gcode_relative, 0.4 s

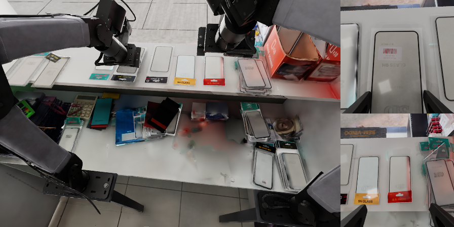R 362 -79 481, 61 1 -79, 0 -100 -1, 91. L 414 231 376, 55 -2 -83, -4 -100 0, 75. Camera -71 0 804, 53 10 -84, 12 -99 -5

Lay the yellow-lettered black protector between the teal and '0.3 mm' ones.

T1 G91 G1 X0.0 Y0.0 Z0.0 A0.0 B0.0 C0.0 S91.5
T2 G91 G1 X2.0 Y0.4 Z-11.0 A-0.1 B-0.2 C0.5 S69.7
